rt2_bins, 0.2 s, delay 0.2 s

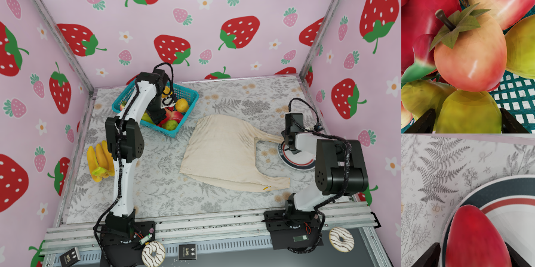R 323 -409 31, 44 -44 -78, -89 -35 -31, 64. L 463 212 94, 12 23 -97, -83 -51 -22, 67. Camera -164 27 900, 54 -2 -84, -8 -100 -2

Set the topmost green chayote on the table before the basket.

0 129 128 129 128 128 128 76 128 129 127 128 128 129 108
